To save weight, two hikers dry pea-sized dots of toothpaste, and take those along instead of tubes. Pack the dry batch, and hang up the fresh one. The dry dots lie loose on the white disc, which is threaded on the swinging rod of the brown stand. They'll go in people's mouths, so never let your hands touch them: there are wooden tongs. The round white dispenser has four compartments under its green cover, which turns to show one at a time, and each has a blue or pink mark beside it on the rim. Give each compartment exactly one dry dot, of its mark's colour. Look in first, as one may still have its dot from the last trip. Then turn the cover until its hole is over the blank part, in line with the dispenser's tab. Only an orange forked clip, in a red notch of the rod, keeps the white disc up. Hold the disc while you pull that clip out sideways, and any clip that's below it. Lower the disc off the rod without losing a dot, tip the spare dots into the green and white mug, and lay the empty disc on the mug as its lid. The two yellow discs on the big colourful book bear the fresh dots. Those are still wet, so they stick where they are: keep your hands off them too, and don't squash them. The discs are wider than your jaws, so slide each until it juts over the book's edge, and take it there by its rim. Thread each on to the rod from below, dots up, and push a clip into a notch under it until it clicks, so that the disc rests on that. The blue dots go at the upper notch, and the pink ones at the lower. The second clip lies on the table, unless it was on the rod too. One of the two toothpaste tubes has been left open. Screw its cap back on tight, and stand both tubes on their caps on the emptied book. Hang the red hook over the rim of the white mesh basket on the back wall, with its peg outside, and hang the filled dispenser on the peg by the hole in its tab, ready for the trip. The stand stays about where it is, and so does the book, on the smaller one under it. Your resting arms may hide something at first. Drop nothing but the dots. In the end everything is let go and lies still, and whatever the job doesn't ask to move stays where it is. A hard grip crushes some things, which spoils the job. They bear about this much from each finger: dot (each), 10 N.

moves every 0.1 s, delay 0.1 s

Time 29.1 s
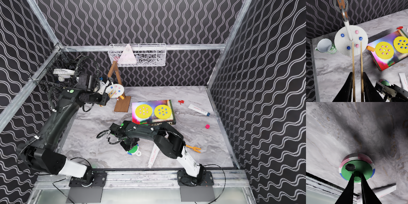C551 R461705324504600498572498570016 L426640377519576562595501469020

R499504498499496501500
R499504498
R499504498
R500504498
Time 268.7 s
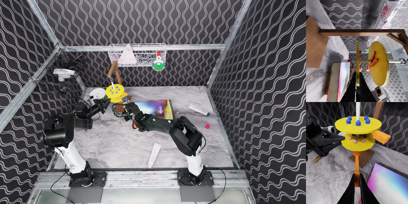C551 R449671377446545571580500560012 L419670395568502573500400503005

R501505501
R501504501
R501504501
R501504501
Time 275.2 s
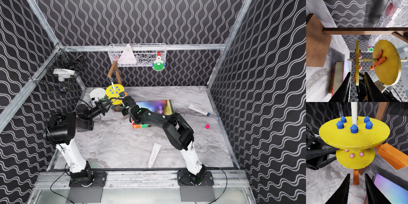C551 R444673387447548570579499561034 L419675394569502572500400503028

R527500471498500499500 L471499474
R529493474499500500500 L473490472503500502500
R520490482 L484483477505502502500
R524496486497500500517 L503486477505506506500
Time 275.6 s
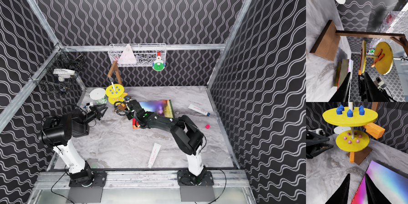C551 R454673378449552569580498561034 L410678387566505575499400508028

R530503490494500497517 L517492476503508509500
R537508488491499495509 L525498473500510512500
R529509493492499496500 L520500480499508509500
R529511492492498495500 L523506480497508510517
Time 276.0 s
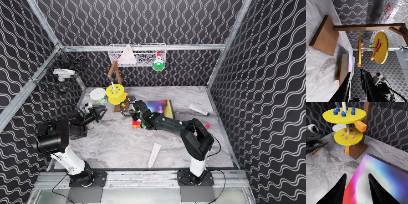C551 R465670375451555568581498559050 L413675380570508571507400504028

R530515490490497494500 L526512478495508511517
R538519488488497493500 L532513474494509513510
R530514491491498495500 L523508480496506511500
R529513491491497495500 L520510481495505511500
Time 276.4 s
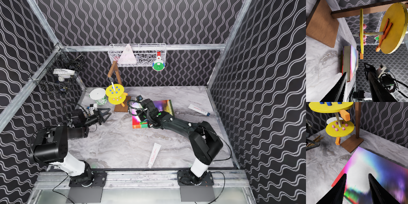C551 R476671374455561565582499558050 L422676374575517564518402505044

R530516489490496494500 L520514480493505512500
R538518489488496493500 L526514477493507514500
R530515491490497494500 L519510481495505511500
R529515490490497495500 L517509483495505512500
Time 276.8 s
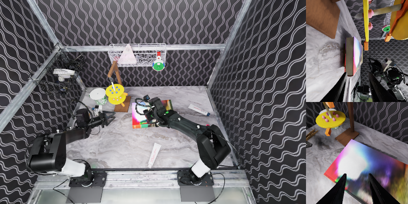C551 R488672373459567561582498557050 L430679368577528557529405507045

R530517489489496494500 L517508483495505513500
R537518488487496494500 L523506481496506514500
R529515491489497495500 L517500486498505511500
R528515488489496495516 L514500487498504512500
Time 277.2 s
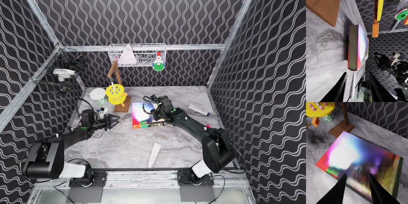C551 R500674372463574557583498556050 L437682362578539549540409509045

R530517487488496495516 L514501487497505513500
R537517487487496495509 L519500484497506514500
R529514490489497496500 L515498487498505511500
R527514488489496496500 L512500486497504512514
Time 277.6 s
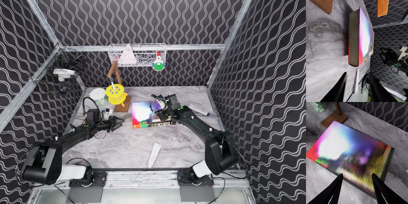C551 R512676371468580552584498555066 L444684358576549542551414509045

R528514488489496496500 L513501486497505513514
R534512488488496496500 L518499483497506514507
R527508492490497497500 L513497487498505511500
R525507491490496497500 L510498487498504511500
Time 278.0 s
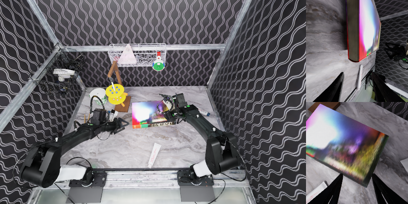C551 R524679369474586544584498554066 L450685353573559534561421507058

R527505492491496498500 L511499485497504513500
R533507492489496497500 L516498483497506514500
R526507494491497498500 L512497487498505511500
R524509494490496498500 L509500487497504512500
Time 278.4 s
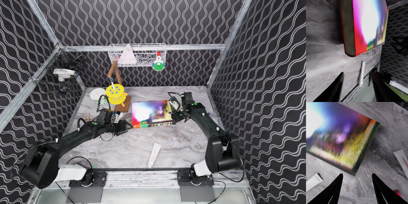C551 R535679368479590539585496553066 L456685348569568527569428504058

R527513493488496498500 L509505484495504514500
R534516493487497498500 L514505481495506515500
R526514494489497499500 L509502485496504512500
R524514493488496499500 L507502486496504513500
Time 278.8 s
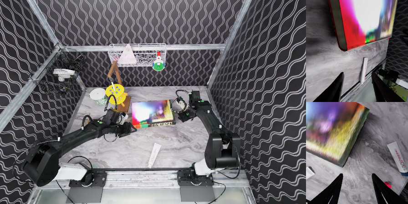C551 R547681367484593534585495552066 L462686343562576520577436500058

R526514493488496499500 L508503484495504514500
R534515494487497498500 L513503480495506516500
R527514493489498499500 L508502484496504512500
R526515492488497499500 L506502484496503513500
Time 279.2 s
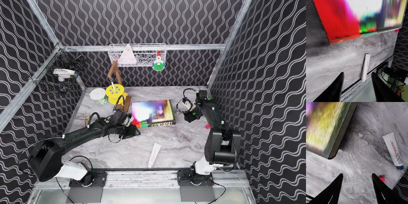C551 R558683366488596527585496552066 L468687339555583513584445495058

R529516492487497498500 L506503483495503514500
R537517493486498497500 L511502480495505516500
R530516493488499498500 L507501483496503513500
R529516492488498498500 L504502483495502514500
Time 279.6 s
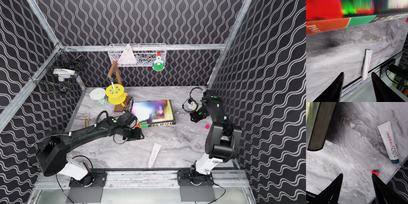C551 R569685366492598520586496552066 L473689334546588507588454490058

R530516491487498498500 L504503482495503515500
R538518492486499497500 L508503479495504517500
R529517491488499499500 L504501482496503514500
R528518490487499499500 L502501481496503515500
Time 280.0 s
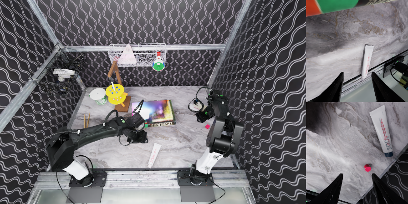C551 R580688366498599514586495551066 L479690329536593501592464484058

R530518490487498499500 L502502481496503516500
R538520491486499498500 L506503479495504518500
R527518490487499499500 L501502482496503514500
R515528490489498501500 L502502478495504518500
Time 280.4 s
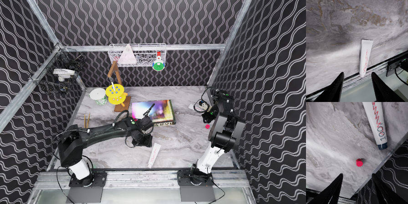C551 R591690365503600507586494550066 L485691324526596496594473478058

R506536491490498502500 L503503473495506521500
R503534493492498503500 L503501478496505518500
R499529493492499503500 L499503475496505519500
R498520494494499504500 L492502478496504520500
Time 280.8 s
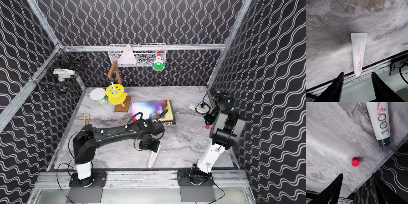C551 R595696364505600502586494551066 L492693317514599491594483470058

R498515494495500504500 L496501481497504519500
R497515493495500504500 L492501484497503517500
R496515493494500504500 L486504487498501514500
R496514493495500504500 L483505493499499512500
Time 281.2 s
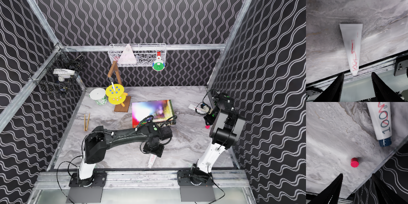C551 R596697364506600501585495552066 L496695312503599488593493465058

R496510494496500504500 L485506496499498510500
R496504496498500503500 L486507496499498509500
R497500498 L487508495499499509500
R496500499 L488508495499499508500
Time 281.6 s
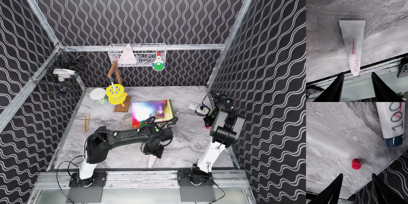C551 R595700363504600498586498552066 L495697312500599487593496465058

R497500499 L488509495499499508500
L488508496500499508500
L488505496500499507500
L488503496500499507500
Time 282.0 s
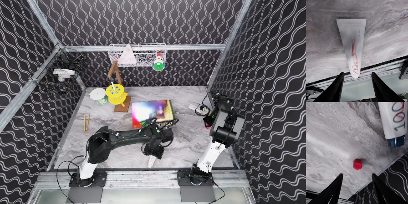C551 R595700363502600498586499552066 L496699311498599487593497464058

L487502496500498507500
L487501497500498507500
L487501497500498507500
L487501497499499507500
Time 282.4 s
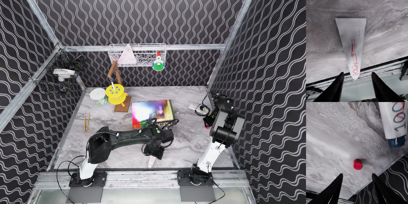C551 R595700363502600498586500552066 L495700311498599487593497464058

L489501497499499506500
L492501498499499504500
L496499499
hold
